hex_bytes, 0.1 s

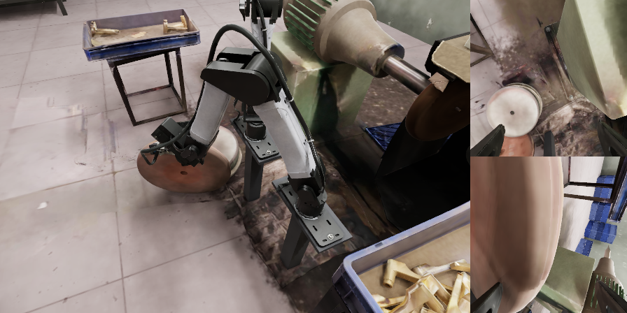R -149 611 653, -11 51 85, -13 -86 50, 92. L 85 384 1080, 1 94 34, 100 0 -5, 92. Camera 952, 0 73 69, 100 0 0

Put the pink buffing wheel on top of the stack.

800800800800800800000800800800800800800000
